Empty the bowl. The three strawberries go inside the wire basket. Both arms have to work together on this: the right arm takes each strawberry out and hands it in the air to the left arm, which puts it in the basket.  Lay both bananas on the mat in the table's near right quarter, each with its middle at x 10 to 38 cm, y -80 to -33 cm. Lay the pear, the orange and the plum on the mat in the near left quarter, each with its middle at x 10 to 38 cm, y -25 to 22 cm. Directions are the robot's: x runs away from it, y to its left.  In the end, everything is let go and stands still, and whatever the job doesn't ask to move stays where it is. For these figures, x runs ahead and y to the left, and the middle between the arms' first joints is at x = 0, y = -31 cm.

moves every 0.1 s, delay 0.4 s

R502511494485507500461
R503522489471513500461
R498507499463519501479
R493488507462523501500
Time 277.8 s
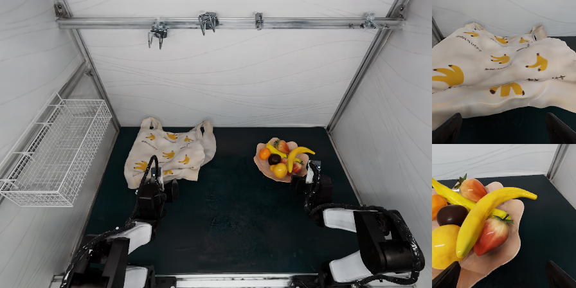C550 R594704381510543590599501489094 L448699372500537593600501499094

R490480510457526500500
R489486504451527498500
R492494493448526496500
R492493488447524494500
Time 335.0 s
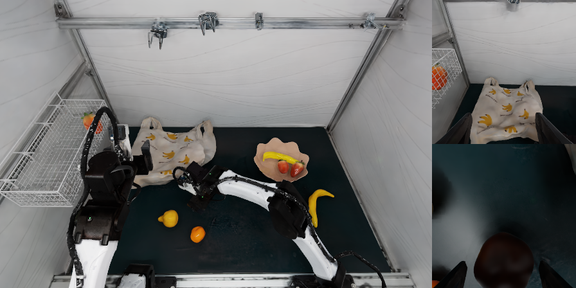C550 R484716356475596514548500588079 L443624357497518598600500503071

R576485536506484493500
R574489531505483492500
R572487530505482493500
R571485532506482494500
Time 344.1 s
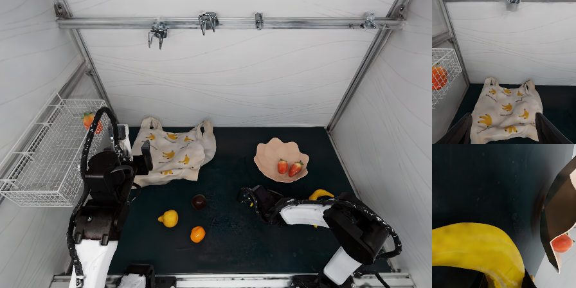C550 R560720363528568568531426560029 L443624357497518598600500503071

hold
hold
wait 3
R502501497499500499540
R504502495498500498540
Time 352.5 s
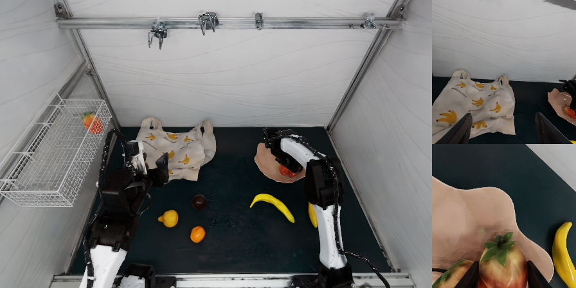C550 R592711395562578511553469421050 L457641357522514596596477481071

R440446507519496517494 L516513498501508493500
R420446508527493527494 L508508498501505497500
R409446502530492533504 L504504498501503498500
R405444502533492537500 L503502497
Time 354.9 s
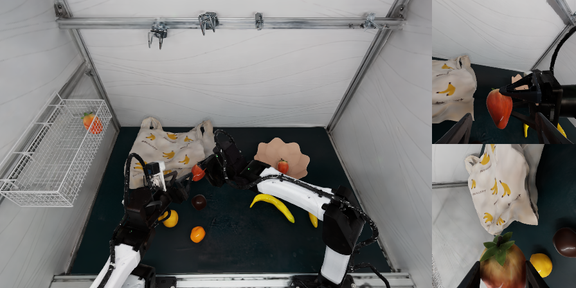C550 R487676369437561548548579462047 L474662355550509586579454459071

R495463508509503509500
R496468506508502508500
R496476504505501506500
R497487502503500503500
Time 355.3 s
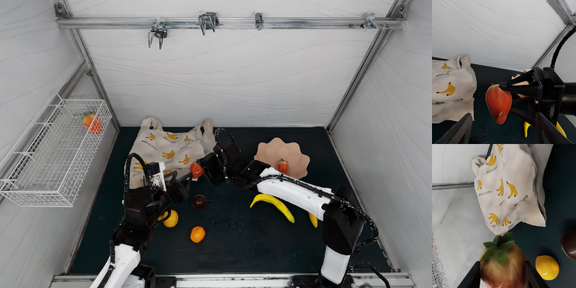C550 R486674371435557551544582464047 L474662355550509586579454459071

R498497501
R500503500
R500505499
R500505499
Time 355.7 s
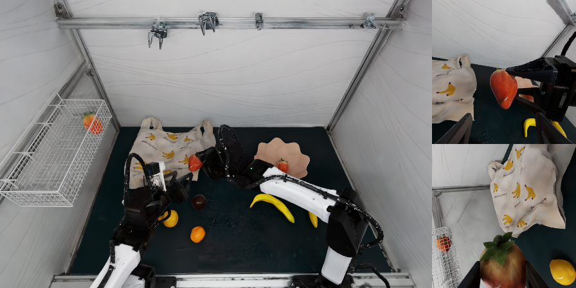C550 R485665372433548556537588469047 L474662355550509586579454459071

R500504499
R500504499
R500504499
R500504499
R500504499
R500504499
R500504499 L504494506503502500500
R500504500 L509488513507504499500
R500503500 L512488520507505499500
R500502500 L513488524507505499500
R499502500 L513485524507504498500
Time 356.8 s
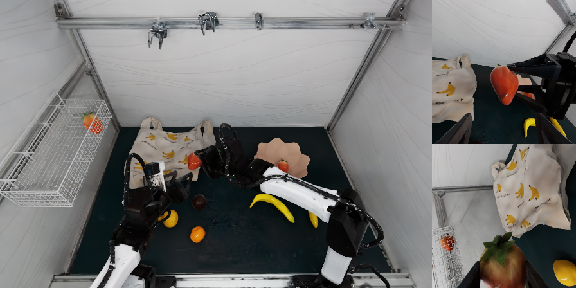C550 R485664373432547557536588470047 L474662355550509586579454459071

L513477524509503498500
L514473525510502498500
L516477524508502498500
L517482522506502499500
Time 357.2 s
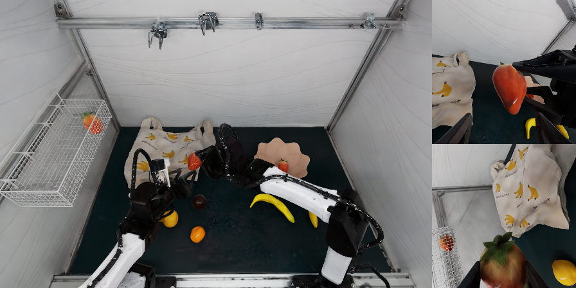C550 R485664373433548556536588469047 L476666360552511584578453458071

L516486521505501499500
L511485516505501499500
R500502500 L506484510505500499500
R500502500 L503483506505500499500
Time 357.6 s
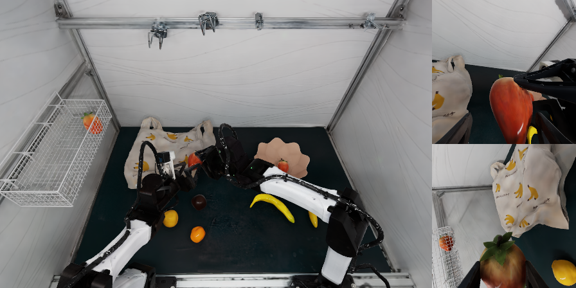C550 R485664373433548556537588469047 L481666368554510583576453456071

R500502500 L502483505505500499500
R500502500 L502484505505500499500
R500502500 L502484505505500499500
R500502500 L502487504504500499500
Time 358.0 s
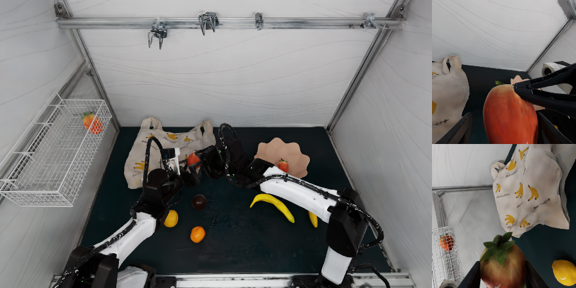C550 R485664373433548556537588470047 L483667372555510583576453455071

R500502500 L502494502
R500502500
R500502500
R500502500
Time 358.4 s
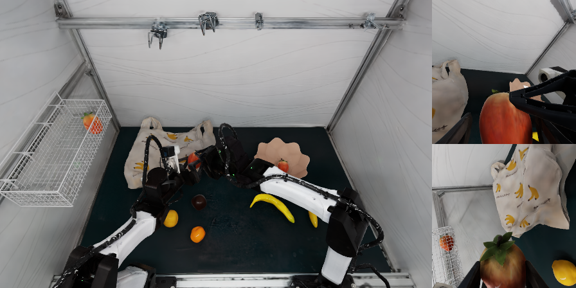C550 R485664373433548556537588470047 L484664372555507583576454454071

R500502500
R500502500
R500502500 L500501501500500500494
L501501501500500500494
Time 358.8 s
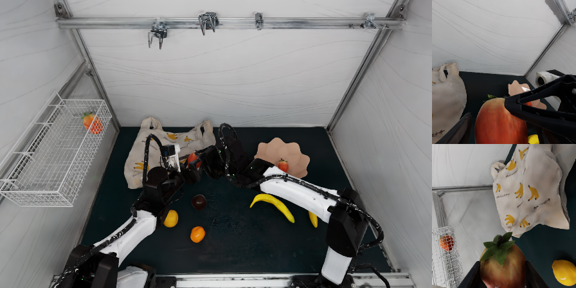C550 R485664373433548556537588470047 L484662373556505583575454452071

L500500501500500500489
L500499500500500500489
L500499500500500500489
L500499500500500500489
L500499500500500500489
L501498499500501500489
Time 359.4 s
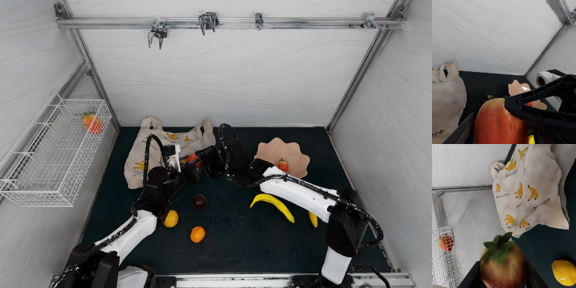C550 R485664373433548556537588470047 L484663373556506583575454453060

L501498499500501500489
L502498499500501500489
L502498499500501500489
L501498499500501500494
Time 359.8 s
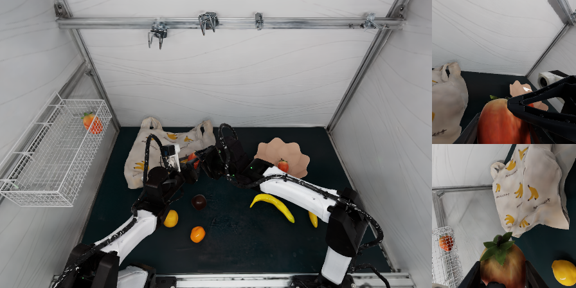C550 R485664373433548556537588470047 L484663373554506584576454454048

L501498499500501500494
L501499499501501500494
L501499499501501500504
R500501499500499500531 L501501498500501500500
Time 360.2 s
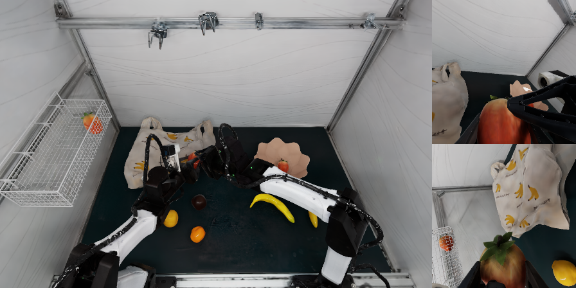C550 R485664373433548557537588470047 L484663374554506584576454454046

R500501498499499500531 L501504497498502501500
R509501501499498499520 L493508488495500502500
R517500505499497498500 L484513480491498503500
R538505510498496492500 L463509470488488505500
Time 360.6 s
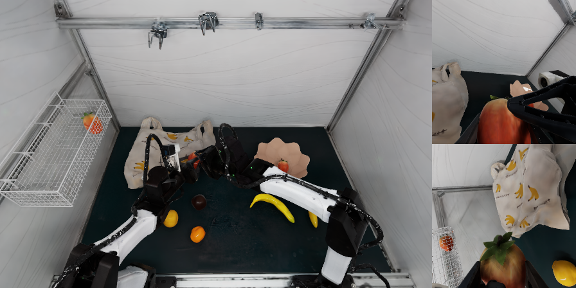C550 R485664373433548557537588470047 L484663374554506584576454454046

R557506515497496487500 L445512465484480508500
R578516515494495476500 L426495473484463513500
R586520509493492468500 L416485483482450517500
R586520505492489465500 L415470491481444518500
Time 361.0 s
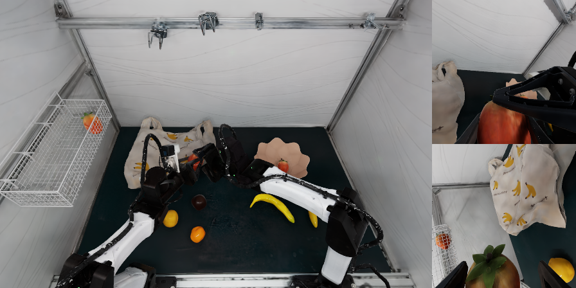C550 R485666372431549553539587470077 L484660369557507582575454452046

R583517504491487465500 L414464491482442518500
R583520505489486465500 L413468489481443518500
R583530506486486463500 L414470488480443517500
R585538504483486462500 L420475490480447515500
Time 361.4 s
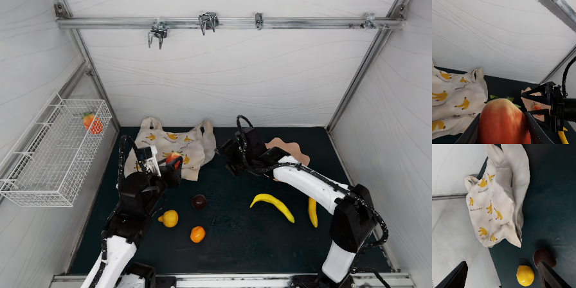C550 R508674381445567549558573464077 L466644360530512595588457477046

R586538503481486462500 L427476491481451513500
R587533503480486463500 L440485493485461511500
R588529504480486464500 L451491495488469508500
R582526503480487468500 L467502494491480505500
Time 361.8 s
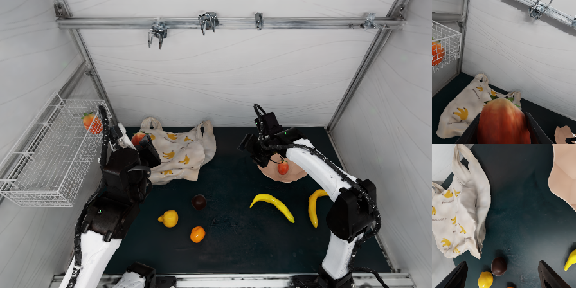C550 R530677387461582541578553467077 L447622358486516598592465519046

R576524502480489471500 L481507496493488503500
R559518503484493479500 L489514498493492503500
R544513504488496485500 L492516500493493503500
R528506496491498490500 L492515500494494502500
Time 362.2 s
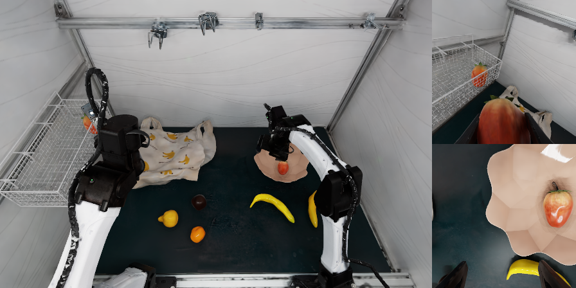C550 R556690395491597523594516471078 L431608359450522584580475555046

R518500490493499493500 L492515500494494502500
R512498486494500495500 L492515500494494502500
R510497487495500496500 L492515500494494502500
R509497488495501496500 L493514501494495502500
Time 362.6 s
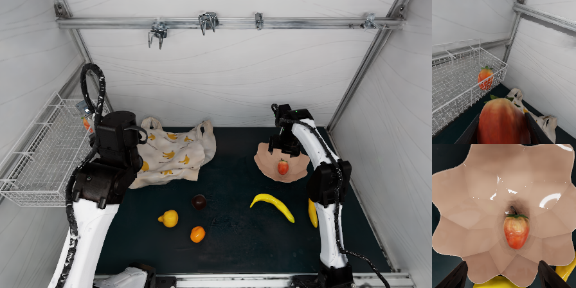C550 R571696401506599514597497476078 L429607359447522582578476557046

R509497489495501496500 L495512501495496502500
R508497490496501497500 L497509501497498501500
R505497494498501498500 L499506500
R503500496 L500502500
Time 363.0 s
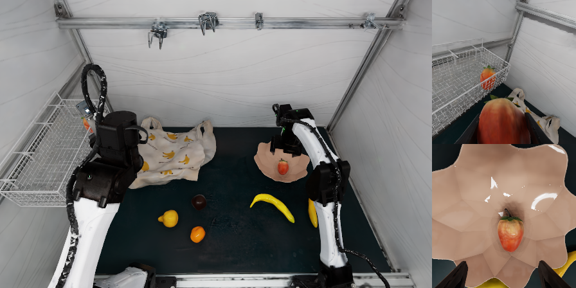C550 R574697402509599512597494478078 L428607359445523581577477559046

R501499498
hold
hold
hold
